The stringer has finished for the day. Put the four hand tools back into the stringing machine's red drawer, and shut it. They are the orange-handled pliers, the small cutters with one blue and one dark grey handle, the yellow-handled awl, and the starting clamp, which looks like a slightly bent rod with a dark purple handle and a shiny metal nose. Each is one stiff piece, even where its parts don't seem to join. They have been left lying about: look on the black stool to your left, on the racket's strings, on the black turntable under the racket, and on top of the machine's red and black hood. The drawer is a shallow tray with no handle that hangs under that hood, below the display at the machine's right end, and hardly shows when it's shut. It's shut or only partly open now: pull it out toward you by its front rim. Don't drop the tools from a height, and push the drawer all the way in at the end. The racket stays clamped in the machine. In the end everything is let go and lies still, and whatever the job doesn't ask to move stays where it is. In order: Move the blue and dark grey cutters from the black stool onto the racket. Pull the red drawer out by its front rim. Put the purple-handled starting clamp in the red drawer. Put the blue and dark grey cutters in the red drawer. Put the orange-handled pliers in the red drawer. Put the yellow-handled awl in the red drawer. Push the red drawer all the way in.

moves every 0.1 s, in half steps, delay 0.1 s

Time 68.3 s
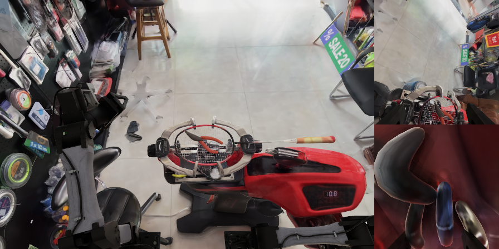C557 R665803275500600499404500526057 L445648368531551580569430517069

R498340526500468500500
R486356539501454504500
R459392548502444512500
R439416549500440519500
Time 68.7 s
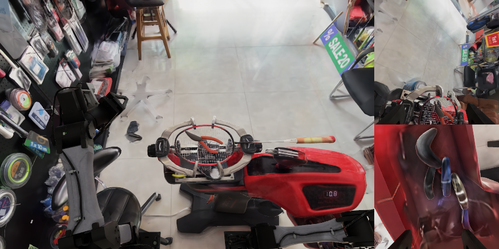C557 R664783278500600499401501515057 L445648368531551580569430517069

R433424544503438520500
R441418544503438516500
R447414544505438513500
R448414545506438513500
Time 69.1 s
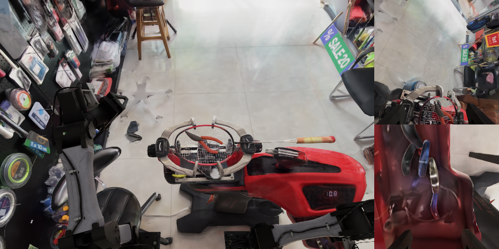C557 R654775285490599498401490488057 L445648368531551580569430517069

R444416545508438512500
R439420544509438514500
R439418544511438513500
R440418546512436511500
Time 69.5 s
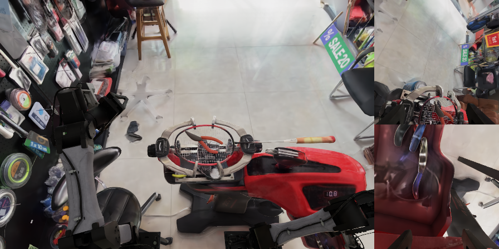C557 R647766291484599496409484461057 L445648368531551580569430517069

R437416545512436511500
R435416546512438511500
R437416545514438510500
R433416544514438510500
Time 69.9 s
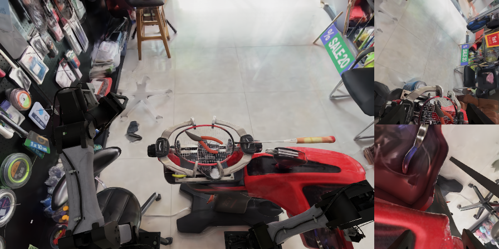C557 R639757297481598494426481436057 L445648368531551580569430517069

R430416543514438510500
R430418543516438509500
R430418541516438509500
R429420539517440507500
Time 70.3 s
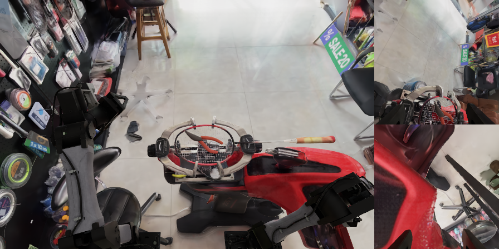C557 R630747304479597493448482416057 L445648368531551580569430517069

R427420540517440507500
R425422541519440506500
R428422542518440504500
R425424539518440504500
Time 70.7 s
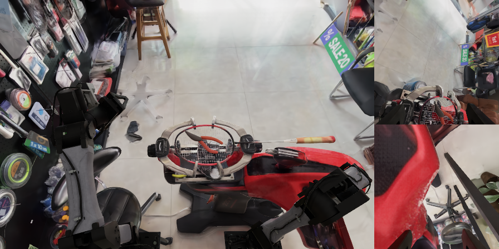C557 R622738310480598492474487404057 L445648368531551580569430517069

R425426539518440504500
R426428536520440504500
R425430534520442504500
R425430534522442501500
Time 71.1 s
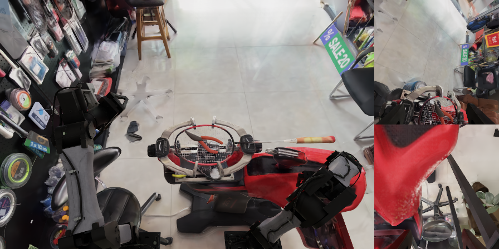C557 R613729317481598493503494400057 L445648368531551580569430517069

R423430535522442501500
R425432534522440501500
R424434532522442501500
R427432534523442500500
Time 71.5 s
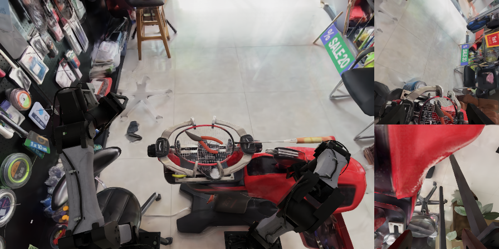C557 R603721323483598495530501405057 L445648368531551580569430517069

R430430537527442499500
R433428538529442498500
R436426541528442497500
R434426542530442496500
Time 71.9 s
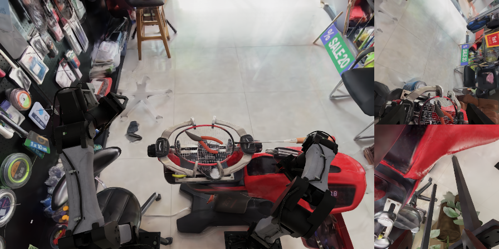C557 R592715327484599497555507417057 L445648368531551580569430517069

R437430539528446497500
R443436532527452499500
R453442529525458500500
R467452522521470499500
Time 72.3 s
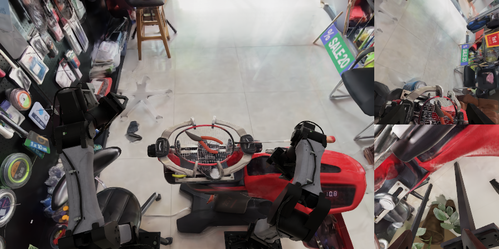C557 R584709332485599501574512434057 L445648368531551580569430517069

R471454521521474499500
R473454520521476499500
R471452521521476499500
R473452520522478501500
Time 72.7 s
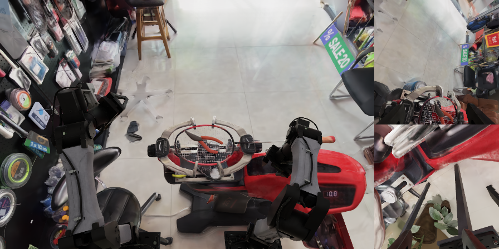C557 R580707334485599501581513443057 L445648368531551580569430517069

R475454519522480501500
R477456519522482501500
R475456519521480499500
R477456519521482499500
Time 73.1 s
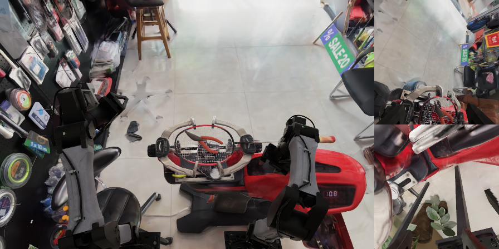C557 R578706335485599502585514449057 L445648368531551580569430517069

R482458517521486499500
R487462513519490500500
R491462511517492500500
R491464511517492500500
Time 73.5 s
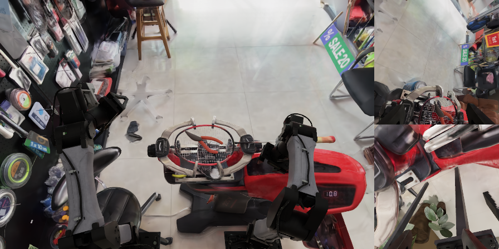C557 R576705336485599503587515452057 L445648368531551580569430517069

R491464511517492500500
R491470510515494501500
R494480506509496501500
R495494504
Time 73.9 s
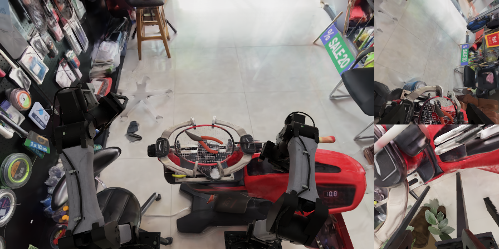C557 R576701337485598509588517456057 L445648368531551580569430517069

hold
hold
hold
hold
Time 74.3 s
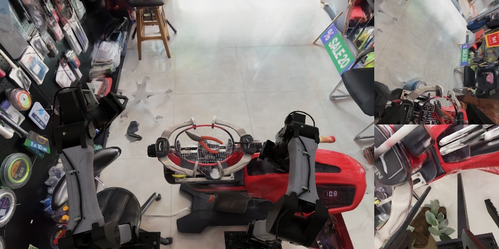C557 R575700337484598510588518457057 L445648368531551580569430517069

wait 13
R481492511506484500500
R458482521510468499500
R441472531514454497500
R437462539518448496500
R437460539520448497500
